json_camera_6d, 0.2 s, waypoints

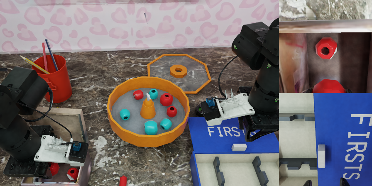R 238 82 527, 0 71 70, 0 -70 71, 33. L -199 160 525, 16 63 76, -7 78 -63, 35. Camera 543, 0 -71 -70
{"right": {"position": [0.238, 0.082, 0.527], "rotation": [-1.000, 0.001, -0.003, -0.002, -0.700, 0.715], "gripper": 0.033}, "left": {"position": [-0.199, 0.160, 0.525], "rotation": [0.984, -0.047, -0.170, -0.072, 0.775, -0.628], "gripper": 0.035}}

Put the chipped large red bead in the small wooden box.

{"right": {"position": [0.238, 0.082, 0.527], "rotation": [-1.000, 0.001, -0.003, -0.002, -0.699, 0.715], "gripper": 0.032}, "left": {"position": [-0.197, 0.157, 0.524], "rotation": [0.983, -0.054, -0.175, -0.067, 0.781, -0.621], "gripper": 0.023}}
